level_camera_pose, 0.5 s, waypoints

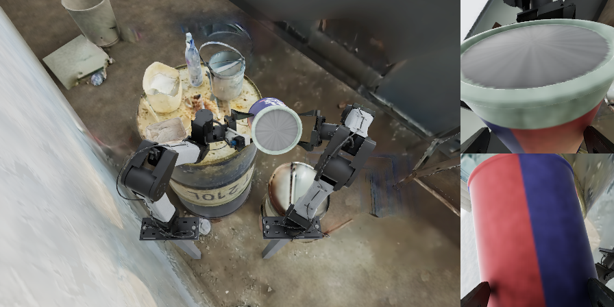R 226 781 505, -87 34 37, -9 62 -78, 92. L 67 781 507, 96 11 25, 6 80 -59, 92. Camera 1842, -1 89 46, 100 1 0
R557695376413534537491562422092 L517695377596511525506580441092

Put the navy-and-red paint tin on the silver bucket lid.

R562700371411527537491569428092 L532698367598507517503585448092
